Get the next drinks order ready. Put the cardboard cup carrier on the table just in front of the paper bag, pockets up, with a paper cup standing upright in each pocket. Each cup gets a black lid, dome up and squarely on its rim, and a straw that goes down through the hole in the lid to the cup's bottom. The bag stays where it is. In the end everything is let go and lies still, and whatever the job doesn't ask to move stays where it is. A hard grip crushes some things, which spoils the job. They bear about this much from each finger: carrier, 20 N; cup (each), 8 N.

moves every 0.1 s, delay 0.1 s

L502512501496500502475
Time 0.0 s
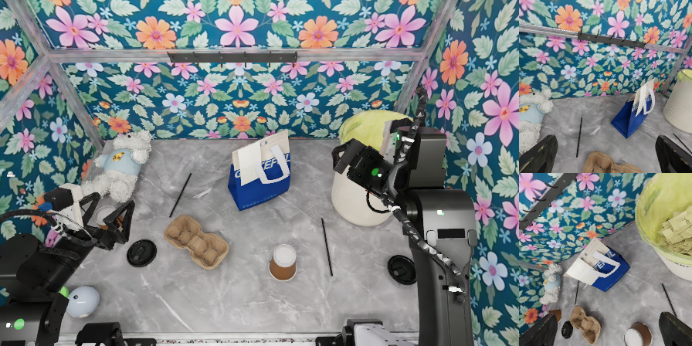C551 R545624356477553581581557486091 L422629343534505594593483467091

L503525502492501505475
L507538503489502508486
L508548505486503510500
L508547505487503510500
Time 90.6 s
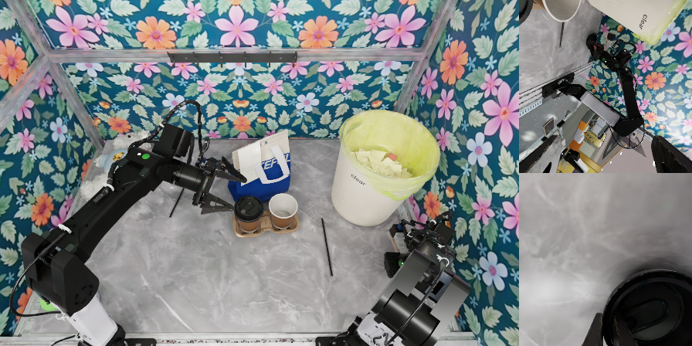C551 R597722333496596526600505498011 L488650356592535485538416538084

L509483493502501494500
L507485493503501495500
L506484492503501496500
L506484492504501496500
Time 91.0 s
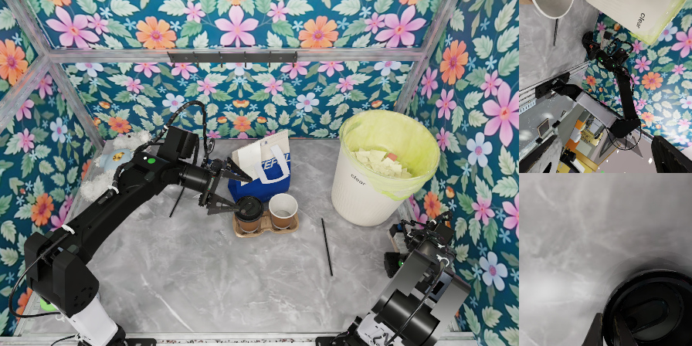C551 R597722333496596526600505498011 L491650356593533484536415539084

L504484493504501496500
L502485494504501497500
L501486495504501497500
L500486495504500497500
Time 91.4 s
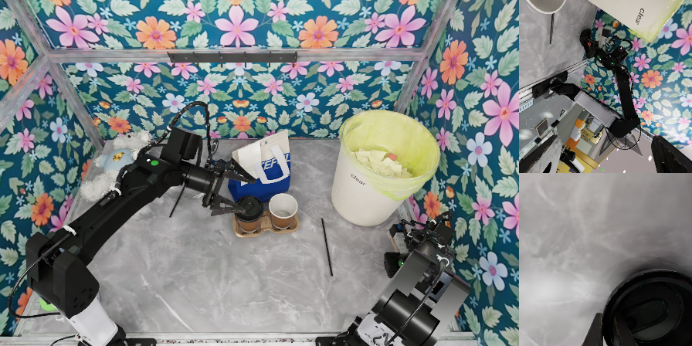C551 R597722333496596526600505498011 L493649355593531483536415539084

L499486495504500497500
L499486495503500498500
L498486495504500498500
L498485495504501498500
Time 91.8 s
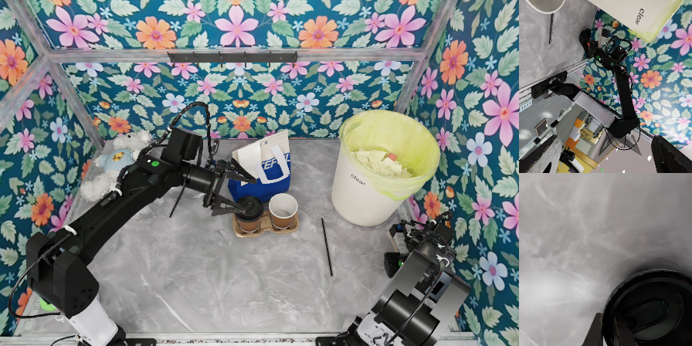C551 R597722333496596526600505498011 L494649355594531484535415539084

L498486496504501498500
L499490497503500498500
L499493499
L500495500
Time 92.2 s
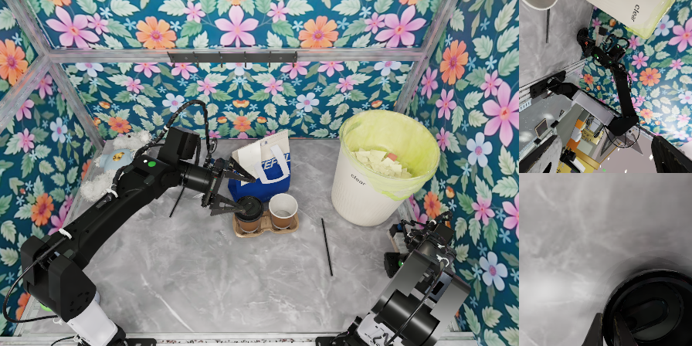C551 R597722333496596526600505498011 L493647354594530484534414537084

hold
hold
hold
hold
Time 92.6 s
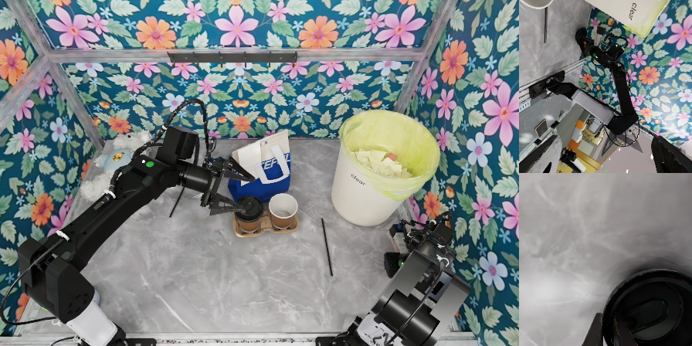C551 R597722333496596526600505498011 L493645354594530485534413536083

R498492501501500501490
R497484502501500502490
R487471505505499505490
R481459509509498507490
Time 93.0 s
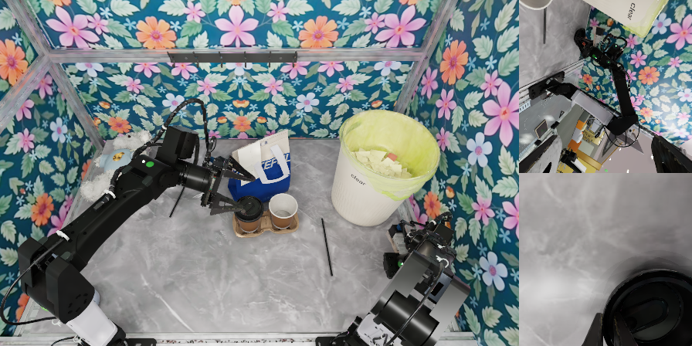C551 R595721332493596526600507498011 L493645354594530485533413535083

R468450513516498511490
R456448513519497514490
R445451511520497518490
R439453509520497520490
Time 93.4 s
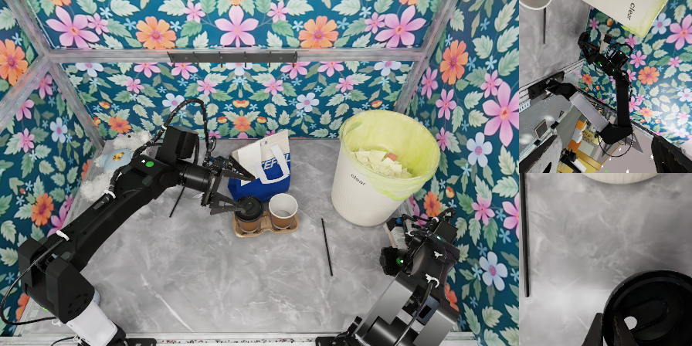C551 R585709334484591540599516503011 L493645354594530485533413536083

R438458506519498521490
R439460504517499520490
R442460506517500519490
R445458508518501517490
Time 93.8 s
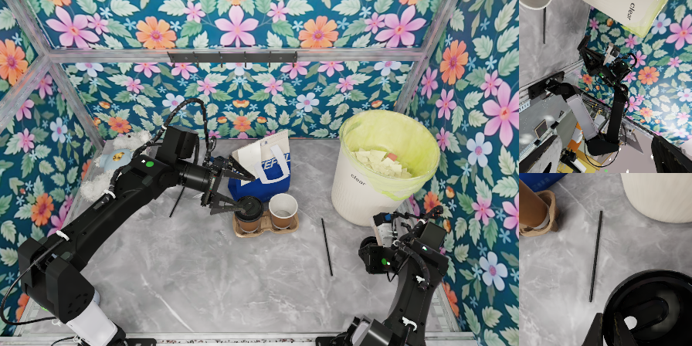C551 R566697336468577555594530512010 L493645354594529485533413536083

R448457512519502517490
R451455516520504516490
R455451521522506517490
R458447525524509517490
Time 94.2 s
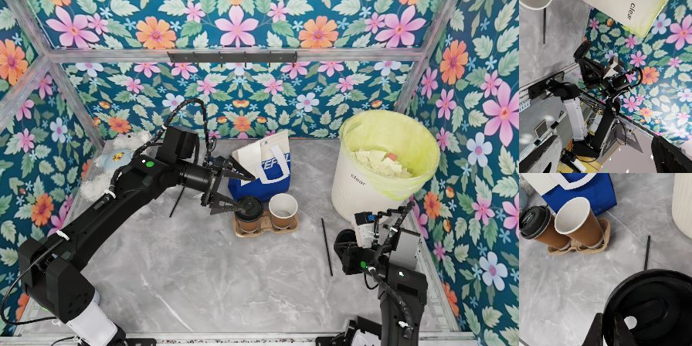C551 R548688337457563564589539522010 L493645354594530485533413536083

R462443528525512517490
R464439530527514518490
R466433529529515521490
R467428526530516523490
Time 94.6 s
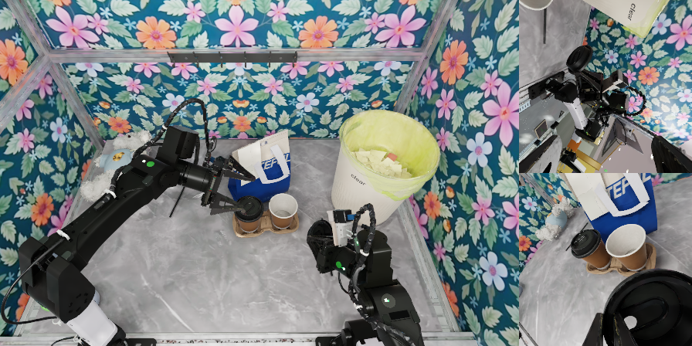C551 R526677339443541571580547536010 L493645354594530485533413536083

R466423521531515525490
R465420516532513527490
R465421513531512529490
R464420510530510530490
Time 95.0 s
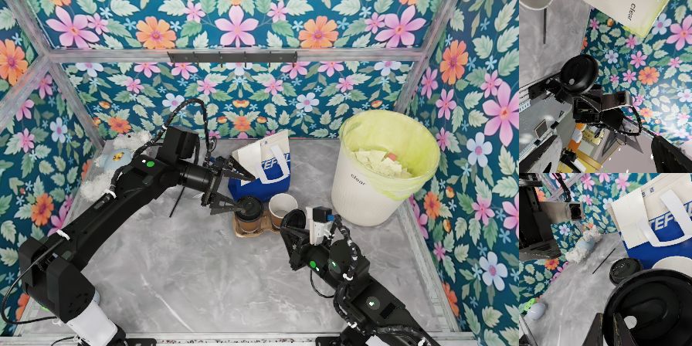C551 R508665340437517576571550548010 L493645354594530485533413536083

R482429509524511526490
R491432507522509524490
R494436503520507523490
R498444501517506519490
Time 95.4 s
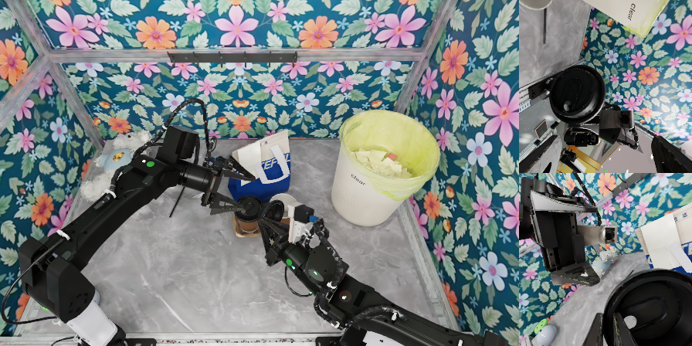C551 R496656342437496577565551556010 L493645354594530485533413536083

R502456500512505515490
R509465503508506512490
R511465502507506512490
R510469502506505510490
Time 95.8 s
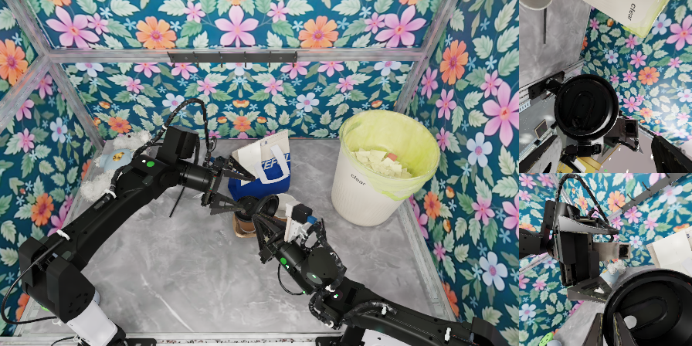C551 R493651342437487577562551559010 L493645354594530485533413536083

R509471502506505509490
R507474501505503508490
R505478500504502507490
R503484500503501505490
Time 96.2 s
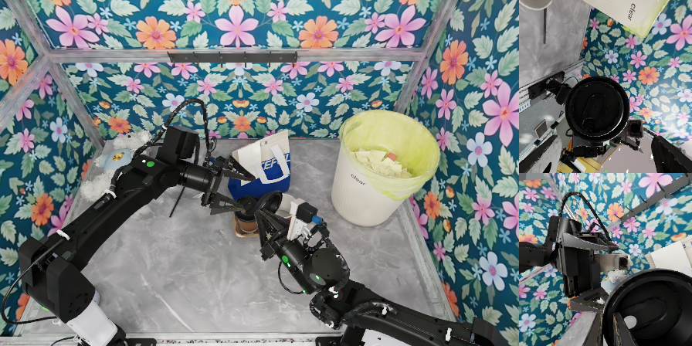C551 R494646343441481578561552559010 L493645354594530485533413536083

R501492499502500503490
hold
R498503500
R498504500
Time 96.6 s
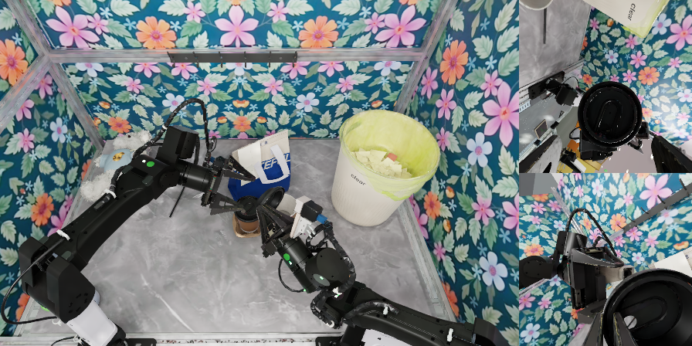C551 R495642343443476578559553560010 L493645354594530485533413536083

R498505500
R498505500
R498505501
R499505501
R499504501
R500503500
R500503500
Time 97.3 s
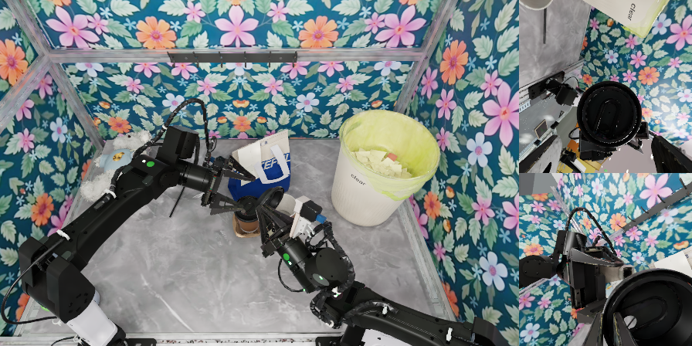C551 R495642343443476578560553560010 L493645354594530485533413536083

R500503500 L506499501
R500503500 L512498503500498499500
R500503500 L519500501
R500503500 L520501501501497499500
R500503500 L518505502501496500500
R500503500 L514510504500496501500
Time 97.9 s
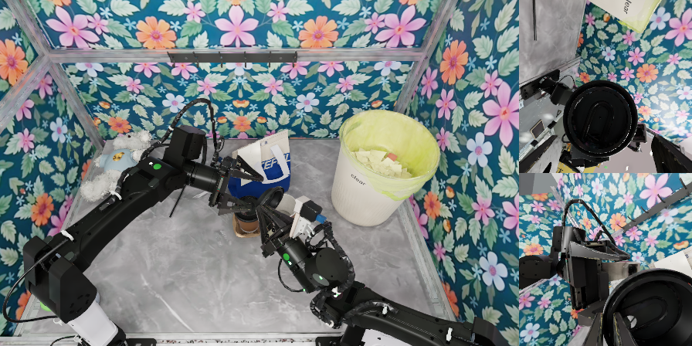C551 R495642343443476578560553560010 L499643353595527483532412535083

R500502500 L511512504499496502500
L510513504499496502500
L509513504499497502500
L509512503500498502500
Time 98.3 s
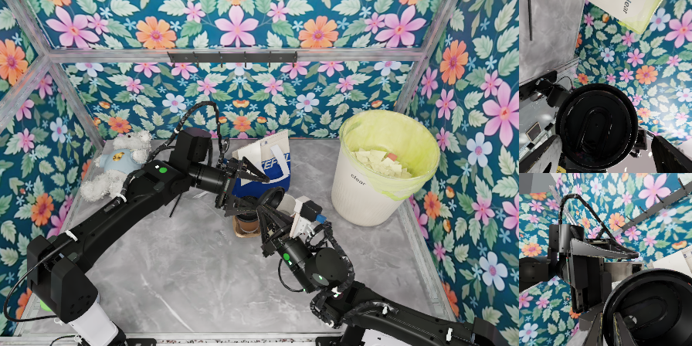C551 R496643343443476579561553559010 L502644352595527484531412536083

R498501499 L509512501
R497499498 L509512499
R497498498 L508510498
R497498498 L508510498
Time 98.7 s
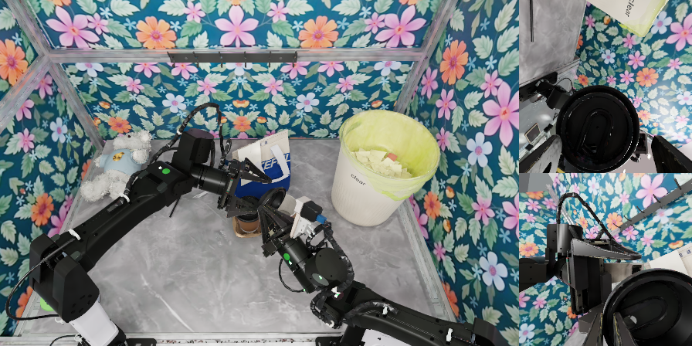C551 R496644344444478580562553558010 L503646353595528485532413538083

R497496497 L507508498
R496496497 L507508498
R497496497 L507508497
R497496497 L507508497
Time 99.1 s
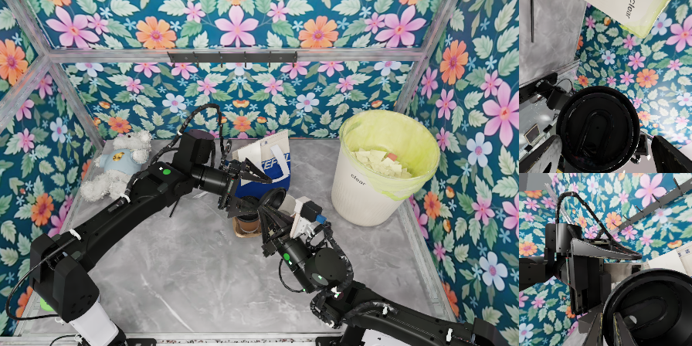C551 R496644344444478580562553558010 L503646353595528485532413538083

R497496497 L506507497
R497495497 L505504496
R497494497 L504502496
R497493497501498502490 L504502496
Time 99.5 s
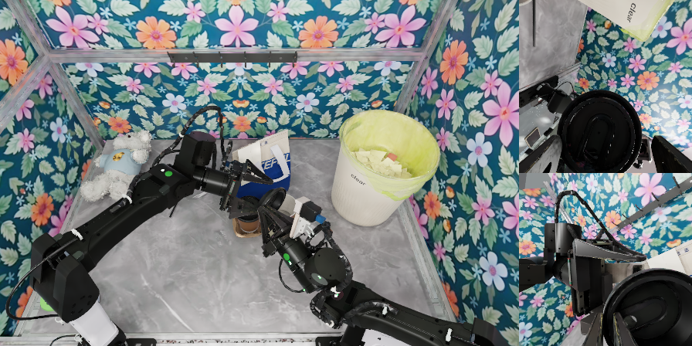C551 R496645344444479580563552557010 L504648354595529487532413537083

R497493497501498502490 L503501495
R497493496501498502490 L503501495
R497493496501498502490 L503501495
R497493497501498502490 L503501495
R497493497501498502490 L502501495
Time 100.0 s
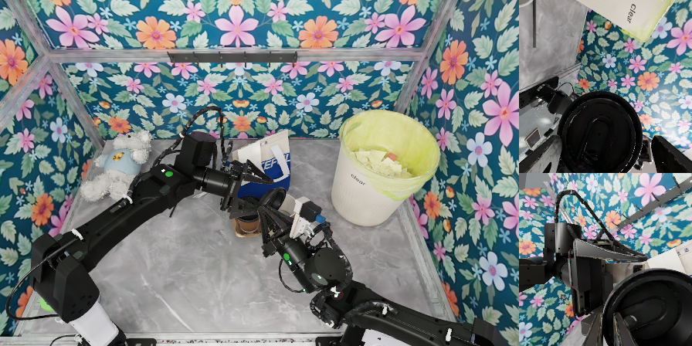C551 R496645344444479580563552557010 L504648354595529487532413537083

R497493496501498502490 L502500495
R499495499 L500499497
R503497503 L496498503
R503497503 L496498503
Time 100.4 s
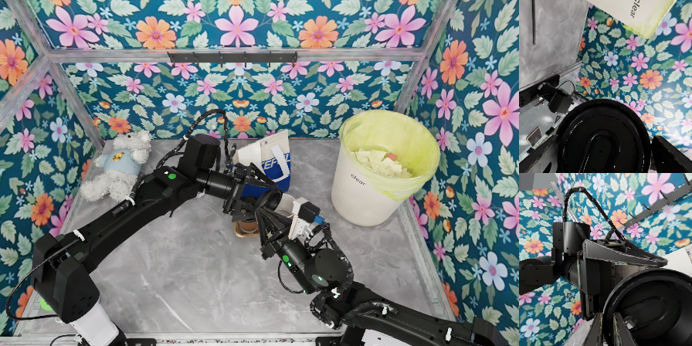C551 R494644342441477578560552561010 L506648352594529486533413536084

R503498503 L496498503
R503499503 L497499501
R503501503 L498499500
R504501503
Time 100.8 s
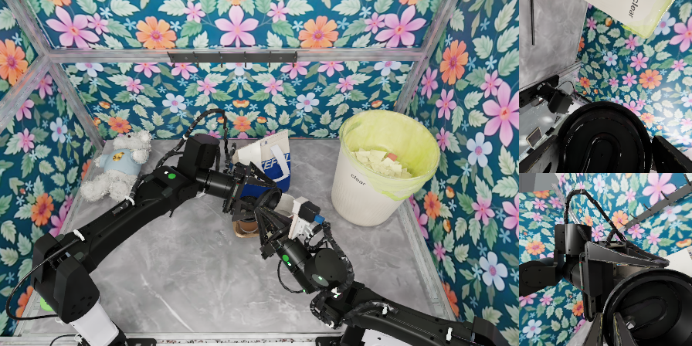C551 R494643342441477577559553561010 L506648352595529486532412536084

R504501503
R504501503
R503502503
R503501503 L499500500499501501484
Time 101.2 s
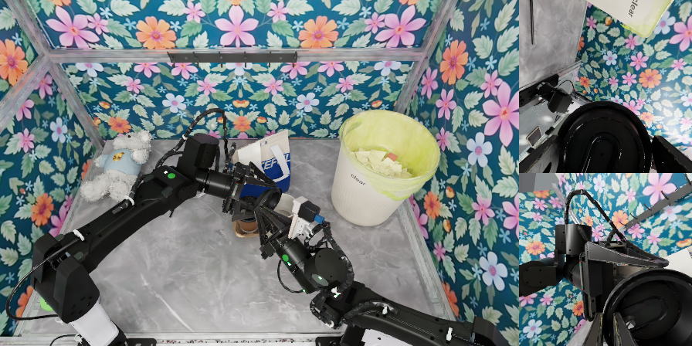C551 R494643342441477577559553561010 L505648352595529485532412536084

R503501502 L500500500499501501484
R503501502 L500500500499500501488
R502501501 L499500499499500500488
R502500501 L499500499500500500488
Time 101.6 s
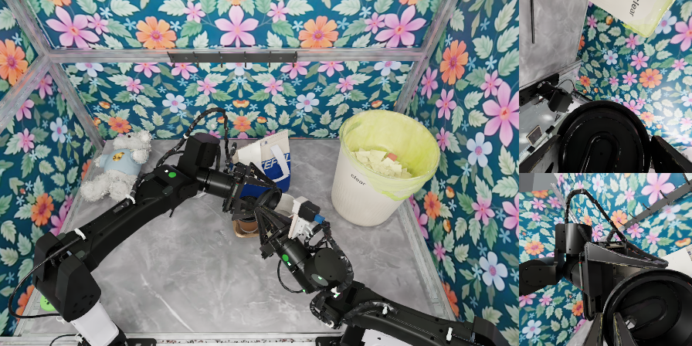C551 R494643342441477578559554560010 L506648352594529485533413536081

hold
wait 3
L499500499500500500514
L499500499500500500508
L499500499500500500506
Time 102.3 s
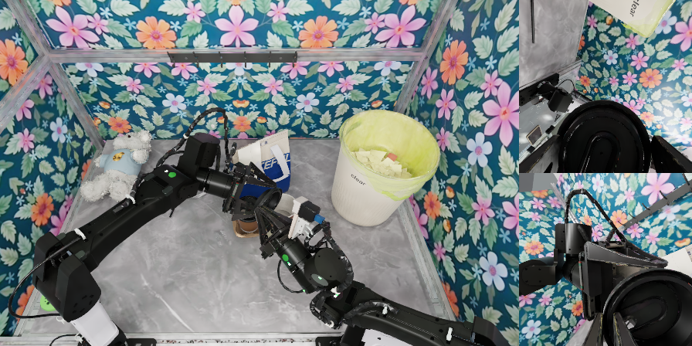C551 R495643342442477578560553560010 L506648352594529484533413537085

hold
R498501499
R498501499
R498501499
R498501499
hold
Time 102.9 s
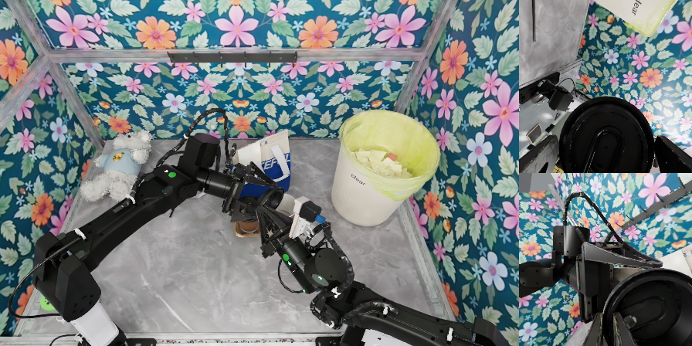C551 R495643343443477579561553559010 L505648352594529484533413537089

L500498501
L500497501
L501497501
L500497501
L500497501
L500497501
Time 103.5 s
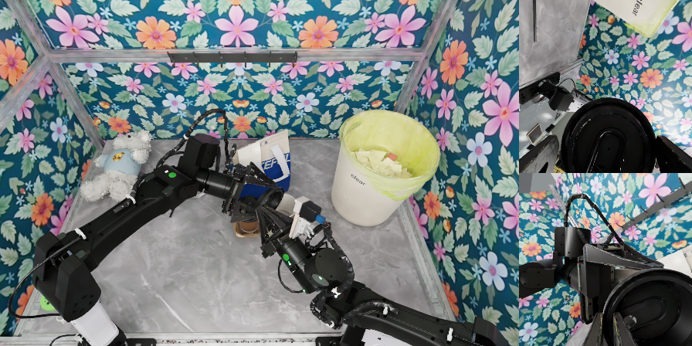C551 R495643343443477579560553559010 L505649352594529484533413538089

R499502500 L501498501
R499502500
R499502500
R499503500
R499502500 L499499502
R499502500 L498499503
R499502500 L497499503
L497499504
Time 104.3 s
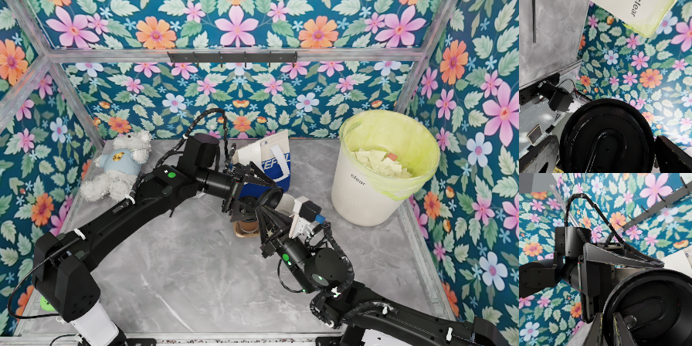C551 R495643343442477578560553560010 L505648352594529484533413537089

L497498503
L498498502
L498499501
hold
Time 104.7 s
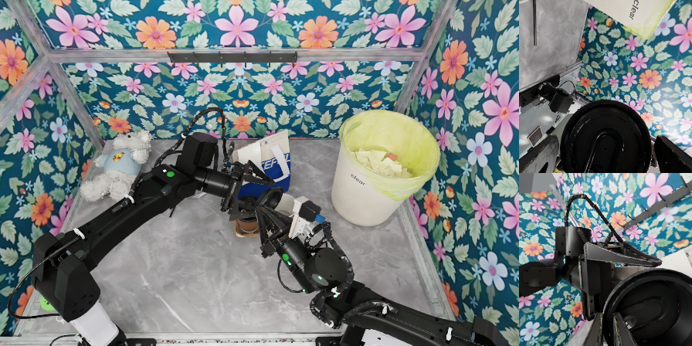C551 R495643343442477578560553560010 L504648353595529485532413536089

hold
hold
hold
hold
hold
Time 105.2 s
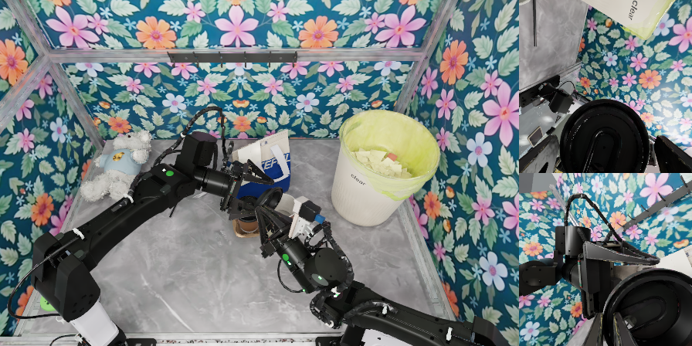C551 R495643343442477578560553560010 L504648353595529486532412536089

L501501499498500501479
L501502500499500501479
L501502500499500501489
R500502500 L502500501
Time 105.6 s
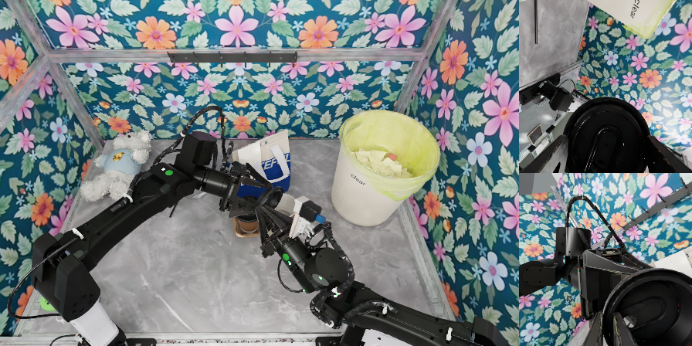C551 R495642343443476578560553560010 L504648353594529485533413537070

R500502500 L502501501
R500502501 L502501501
R501503501 L502501501
R500502500 L501501501
R500502500 L501500501
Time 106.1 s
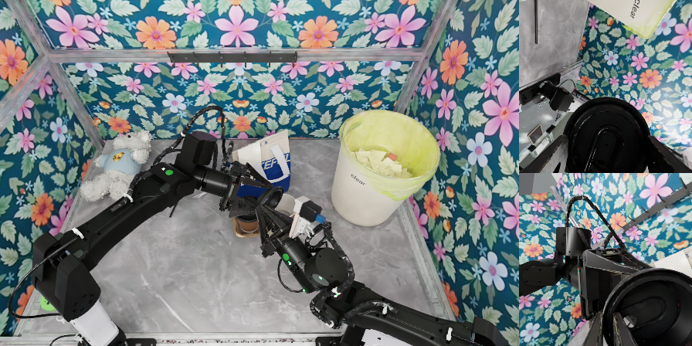C551 R495642343443476578560553560010 L504648353594530485533413537070

R500502500
R500502500
hold
hold
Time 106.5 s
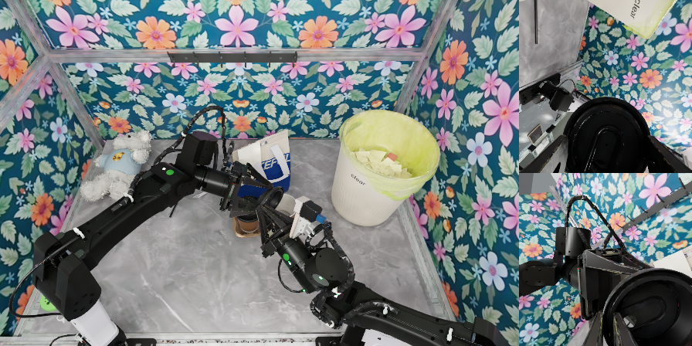C551 R495643343443477579560554559010 L504648353594530484533413537070

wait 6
R499501500500500499520
R499501500500500499520
R499501500500500500516
R501494500 L500502500
R501491500502500503500 L500504500
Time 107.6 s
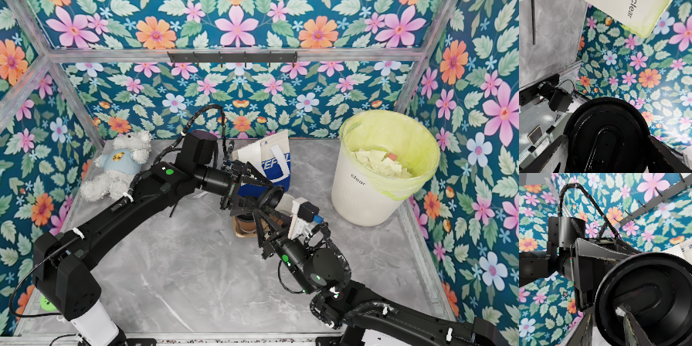C551 R495646343442480579562553558029 L504647353594529485533413536070

R501490499502500503500 L499504500
R501490499502500503500 L499504500
R501490499502500503500 L500504500
R501491499502500503500 L500504500
R501492500 L499504500
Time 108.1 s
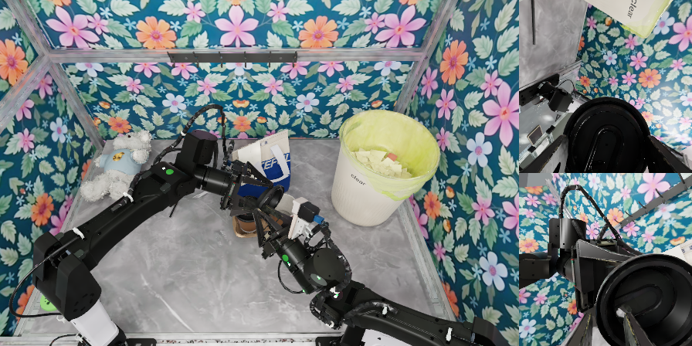C551 R495645343442480579562553558029 L504647353595529485533413536070

R501495500 L499503500
R500496500 L500503500
R500497500 L500503500
R500498500 L500503500
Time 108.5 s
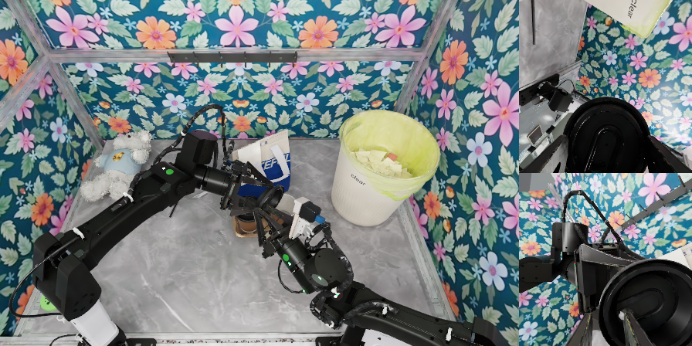C551 R495644343443477579561553559029 L504647353594529485533413536070

L500503500
L500503500
L499503500
L500503500
L500502500
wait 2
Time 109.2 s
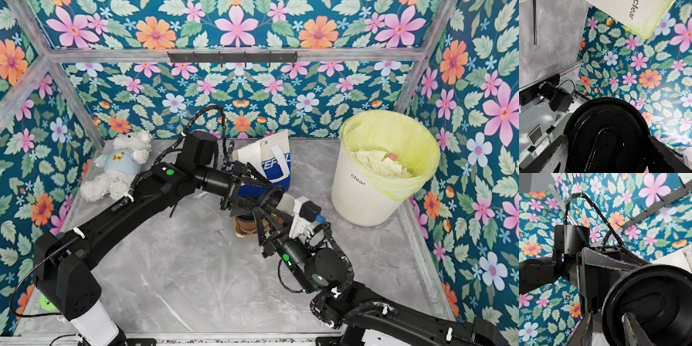C551 R495643343443477579560553559029 L504648353594529485533413537070

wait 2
R505506498498501498500
R510511495497502496500
R516519489494502493500
R519529484492502490500
R519545486486501484500 L501504503504499502500
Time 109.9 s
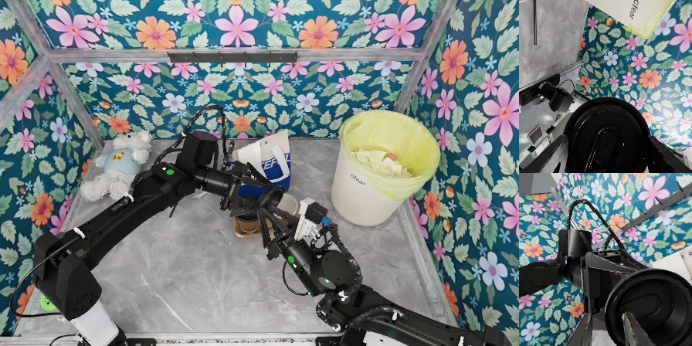C551 R498641340443477579560554559029 L504648353594529485533413537070

R518558490481501479500 L503508506508500505500
R515563495475499477500 L505512510514502508500
R513563496472498477500 L506512512520504511500
R514550499472499481500 L506509511524507511500
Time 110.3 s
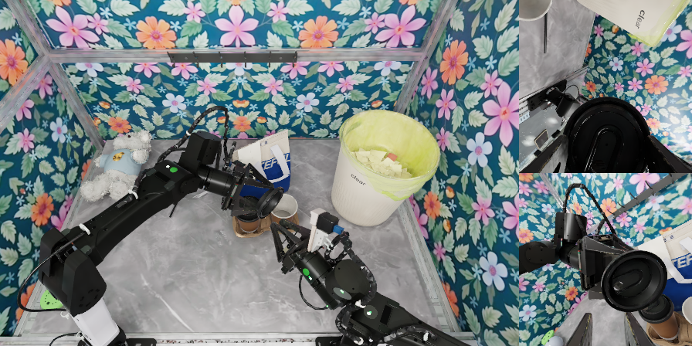C551 R505649335441494580566553553029 L505652356592536487538413533070

R515538498474499485500 L506509507526509512500
R516534500475499488500 L506510506526511512500
R516533502476499488500 L505513506526511513500
R516542505474499486500 L505514507526511513500
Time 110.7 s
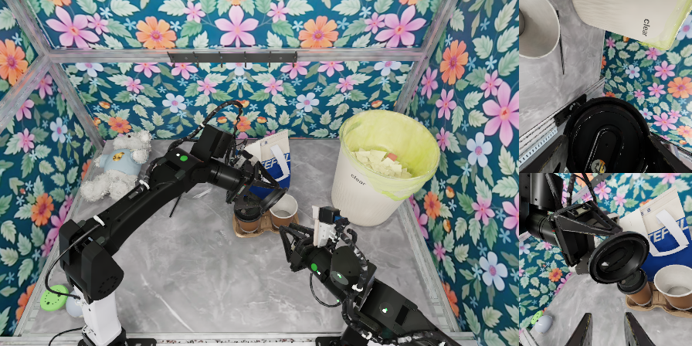C551 R511656337443518581574553540029 L507655360587549490550414510070

R515547506472498484500 L504514508527511514500
R516550506472498483500 L504513509528511514500
R516549506473497483500 L504512510528510514500
R517547506474497483500 L504513511528510514500
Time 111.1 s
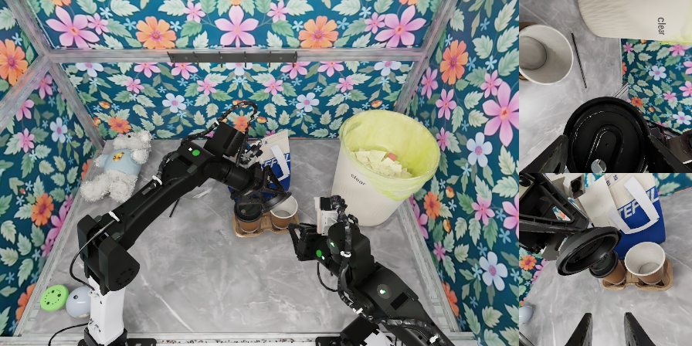C551 R518666341451542576583550526029 L510660362580560494559420488070

R518544506475497483500 L504512513528510514500
R519542506475497483500 L505512515528510514500
R520540506476498483500 L505511515528510514500
R523540506475498483500 L505510515528509513500
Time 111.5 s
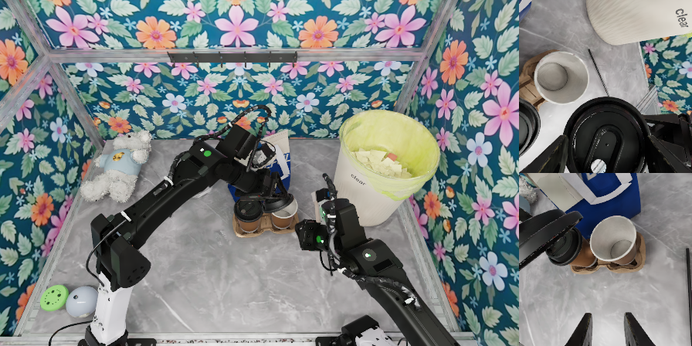C551 R525681346463571560592538511029 L512665366569572504568437462070

R526538506476498484500 L505509516528509513500
R520527501482498489500 L504503513521507509500
R522526500482498489500 L506503515521507508500
R525525501481498489500 L508503517522507508500
